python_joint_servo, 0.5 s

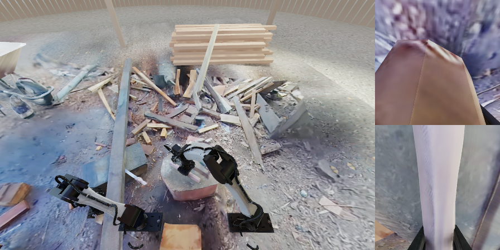R joints 48 135 94 -51 -3 -8, 278 48 240, -6 0 -100, 82 -57 -5, 30. L joints 72 157 79 -20 -14 56, 66 605 55, -28 -5 -96, 25 -97 -2, 81. Camera -107 22 1157, 66 2 -75, 1 -100 -2
right.servo_j([0.836, 2.360, 1.644, -0.892, -0.051, -0.135])
right.gripper.move(0.030)
left.servo_j([1.257, 2.735, 1.372, -0.352, -0.244, 0.983])
left.gripper.move(0.081)

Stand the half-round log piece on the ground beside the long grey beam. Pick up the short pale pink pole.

right.servo_j([0.843, 2.385, 1.617, -0.783, -0.014, -0.126])
right.gripper.move(0.000)
left.servo_j([1.247, 2.774, 1.359, -0.342, -0.238, 0.958])
left.gripper.move(0.060)
